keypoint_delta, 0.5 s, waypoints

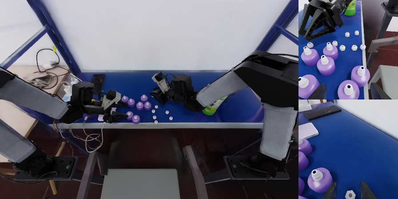R 19 503 433, -74 40 53, 58 0 81, 33. L -112 487 305, 93 36 10, 11 -2 -99, 60. Camera 550, 0 80 60, 100 1 0

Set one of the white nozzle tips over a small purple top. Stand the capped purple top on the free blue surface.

R502531503502501501496501495 L506531503502495493504493503
